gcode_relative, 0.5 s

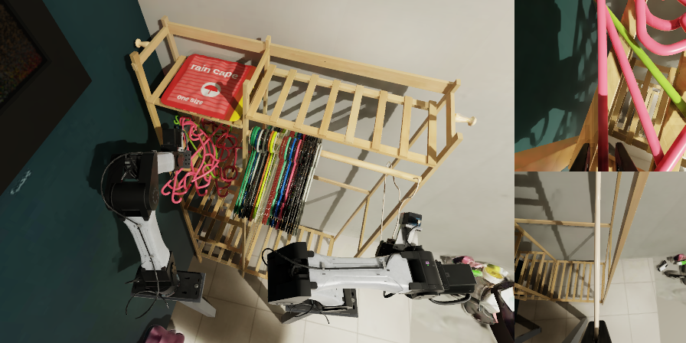R 127 -377 197, 69 -14 -71, -20 -98 1, 4. L 452 303 24, 57 22 -79, 11 -98 -19, 23. Camera -121 -35 921, 51 3 -86, 8 -100 1

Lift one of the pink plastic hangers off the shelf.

T1 G91 G1 X-0.6 Y-0.5 Z0.0 A-0.2 B0.0 C-0.1 S0.0
T2 G91 G1 X-0.1 Y0.1 Z-2.2 A0.1 B0.2 C0.2 S23.1
